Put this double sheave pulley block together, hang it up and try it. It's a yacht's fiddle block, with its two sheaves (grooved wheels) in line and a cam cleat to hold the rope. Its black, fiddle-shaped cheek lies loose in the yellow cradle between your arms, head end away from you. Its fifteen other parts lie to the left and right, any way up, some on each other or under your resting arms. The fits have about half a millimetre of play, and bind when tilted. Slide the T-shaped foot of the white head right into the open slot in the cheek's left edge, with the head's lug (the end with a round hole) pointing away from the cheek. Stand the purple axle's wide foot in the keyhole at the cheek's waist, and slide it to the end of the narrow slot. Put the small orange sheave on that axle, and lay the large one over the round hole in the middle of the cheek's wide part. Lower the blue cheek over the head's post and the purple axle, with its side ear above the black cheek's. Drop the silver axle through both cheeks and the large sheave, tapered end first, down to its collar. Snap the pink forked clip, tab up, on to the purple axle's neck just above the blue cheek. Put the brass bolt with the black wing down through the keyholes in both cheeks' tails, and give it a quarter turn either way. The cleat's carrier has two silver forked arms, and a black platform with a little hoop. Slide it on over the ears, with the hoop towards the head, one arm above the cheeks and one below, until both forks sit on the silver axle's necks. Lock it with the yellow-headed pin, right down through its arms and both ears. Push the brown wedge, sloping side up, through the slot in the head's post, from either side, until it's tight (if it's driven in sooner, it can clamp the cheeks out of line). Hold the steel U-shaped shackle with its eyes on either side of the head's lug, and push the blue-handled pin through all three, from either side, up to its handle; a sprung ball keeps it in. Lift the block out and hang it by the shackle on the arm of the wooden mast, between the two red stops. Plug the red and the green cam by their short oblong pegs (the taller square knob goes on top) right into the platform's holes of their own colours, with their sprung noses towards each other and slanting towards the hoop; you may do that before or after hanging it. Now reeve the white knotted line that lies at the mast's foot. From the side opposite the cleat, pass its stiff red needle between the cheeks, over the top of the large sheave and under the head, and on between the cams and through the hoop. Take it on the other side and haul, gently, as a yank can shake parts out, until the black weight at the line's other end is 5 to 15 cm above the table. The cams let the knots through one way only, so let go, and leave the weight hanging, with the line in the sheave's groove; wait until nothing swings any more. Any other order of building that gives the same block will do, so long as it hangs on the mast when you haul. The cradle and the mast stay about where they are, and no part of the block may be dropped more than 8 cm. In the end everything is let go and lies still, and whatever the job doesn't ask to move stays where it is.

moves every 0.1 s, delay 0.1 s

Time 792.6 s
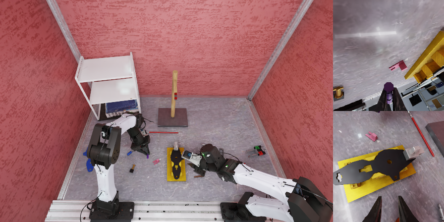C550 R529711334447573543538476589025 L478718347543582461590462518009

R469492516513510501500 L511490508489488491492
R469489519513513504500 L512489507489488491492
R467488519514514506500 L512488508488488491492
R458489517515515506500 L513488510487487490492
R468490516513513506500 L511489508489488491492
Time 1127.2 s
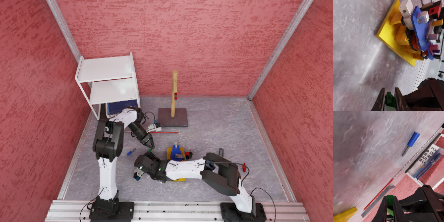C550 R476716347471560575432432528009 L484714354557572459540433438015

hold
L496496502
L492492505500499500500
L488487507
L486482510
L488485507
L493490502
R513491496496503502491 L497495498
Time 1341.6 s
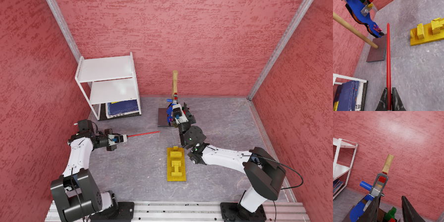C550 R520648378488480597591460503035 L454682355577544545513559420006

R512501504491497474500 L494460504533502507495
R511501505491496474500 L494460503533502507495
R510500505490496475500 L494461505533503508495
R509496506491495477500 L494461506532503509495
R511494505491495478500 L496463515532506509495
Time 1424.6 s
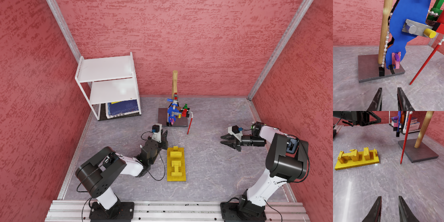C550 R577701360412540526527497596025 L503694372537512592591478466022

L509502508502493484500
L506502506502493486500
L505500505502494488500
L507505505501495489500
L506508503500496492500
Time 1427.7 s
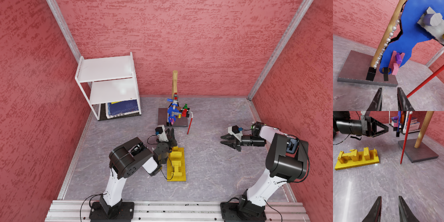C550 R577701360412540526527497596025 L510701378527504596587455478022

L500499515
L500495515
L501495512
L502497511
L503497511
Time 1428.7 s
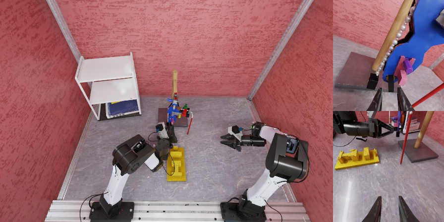C550 R577701360412540526527497596025 L510702384524503597587454480022

L502499505
L502499505
L502499505
L502499505
L501499503
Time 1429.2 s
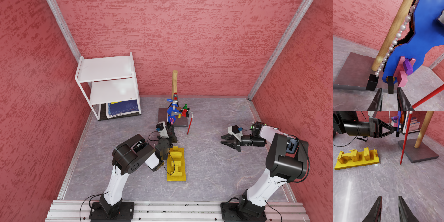C550 R577701360412540526527497596025 L510701385525503597587454479022

hold
hold
hold
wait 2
L500499500500500499494
L500499500500500499494
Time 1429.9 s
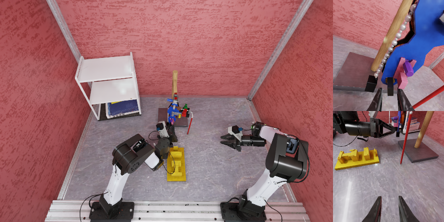C550 R577701360412540526527497596025 L510702385525503597587455479021

hold
hold
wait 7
L500500500500500500493
L500499500500500500493
hold
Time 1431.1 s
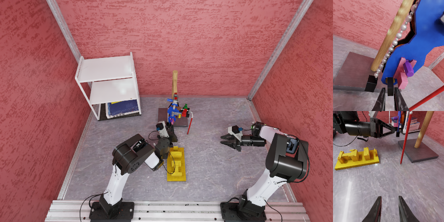C550 R577701360412540526527497596025 L510702385525503597586454479011

hold
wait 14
L501499499501500504500
L503499498502500508500
L503499498503500512500
L502499498504500514500
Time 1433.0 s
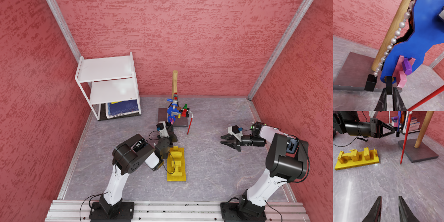C550 R577701360412540526527497596025 L511702385525504597588457479009

L501499499504500515500
L500499499504499516500
L500499499504499516500
L500499499504499517500
L500499499504499517500
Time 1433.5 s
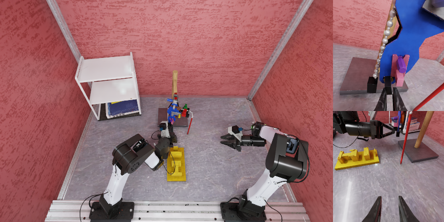C550 R577701360412540526527497596025 L510702385525504597594474477009

L500499499504499517500
L499499499504498516500
L499498499504498516500
L499498499504498516500
L500498499504498516500
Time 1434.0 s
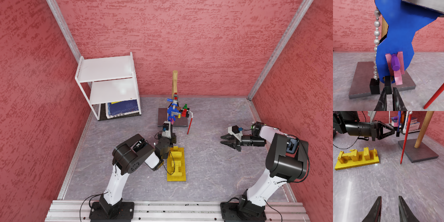C550 R577701360412540526527497596025 L510703385524505597597492477009

L500498499504499516500
L500498499504499516500
L501498499503499512500
L501498499502499508500
L501498498501499505500
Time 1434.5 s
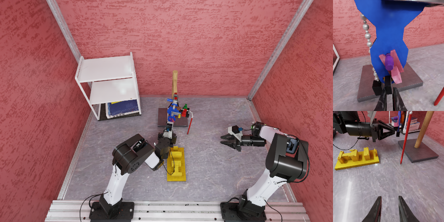C550 R577701360412540526527497596025 L510703385523505597597507477009

L501498498501499503500
L501498498
L501497498
L502497498
L501497499
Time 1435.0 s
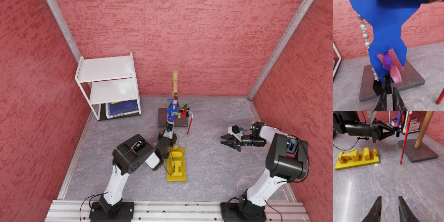C550 R577701360412540526527497596025 L510703385522505597597510478009

L500497500
L500497500
L500497500
L500497500
hold
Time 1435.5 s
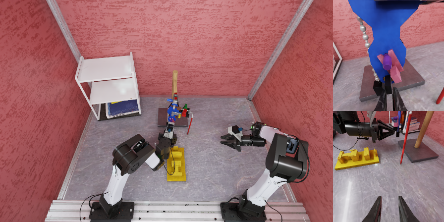C550 R577701360412540526527497596025 L510703385522505598597511478009

hold
hold
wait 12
L501500500500500500505
L500500500500500500505
hold
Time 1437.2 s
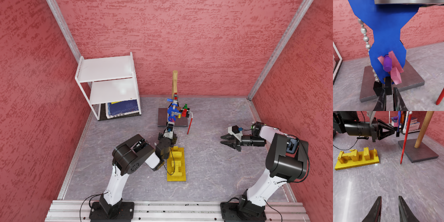C550 R577701360412540526527497596025 L510702385522505598597511478013

hold
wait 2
L500501500500500500506
L500501500500500500506
hold
hold
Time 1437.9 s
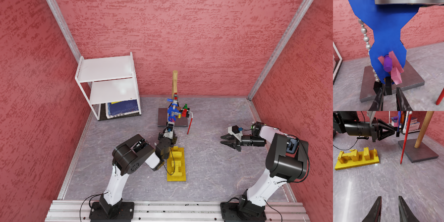C550 R577701360412540526527497596025 L510702385522505598597511478019

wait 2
L500500496
L499500493
L497500487
L494501483
L489498476
L487495471
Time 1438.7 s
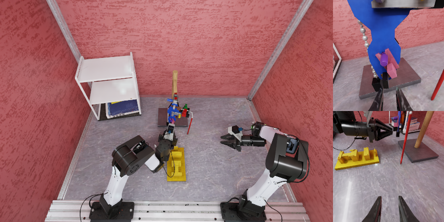C550 R577701360412540526527497596025 L510702381523505597597511477019

L480485467
L476477466
L472472468
L471474469
L479491480497498504500
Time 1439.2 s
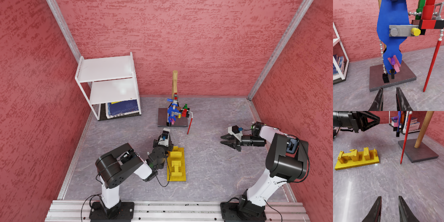C550 R577701360412540526527497596025 L503690368524500597597508477019

L487508490495498506500
L494520497494499507500
L496524498493499508500
L496521498494499506500
L496519498495499506500
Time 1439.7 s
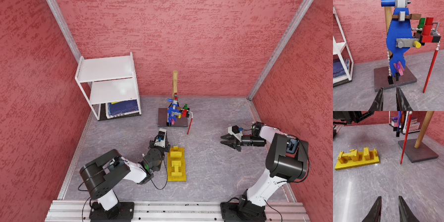C550 R577701360412540526527497596025 L500686365522501597597508478019

L497515498496499504500
L498511499497500503500
L499507500
L500504500
L500502501
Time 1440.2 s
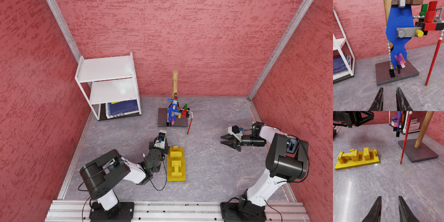C550 R577701360412540526527497596025 L499690364522505597597511478019

hold
hold
hold
hold
hold
